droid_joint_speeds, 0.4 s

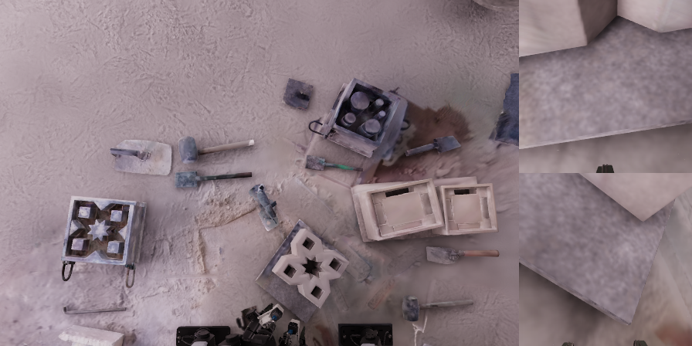R joints 101 124 77 -78 28 110, 29 -48 58, 56 -41 -72, -13 -90 41, 34. L joints -81 70 13 9 -25 -24, 112 63 58, 51 -52 -68, -72 -69 -2, 0. Camera 463 191 1377, 12 -6 -99, 1 -100 6

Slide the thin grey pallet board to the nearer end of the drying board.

[-0.01, 0.00, 0.00, 0.01, 0.00, 0.00, 0.63, -0.01, 0.01, -0.02, 0.02, -0.03, 0.02, 1.00]
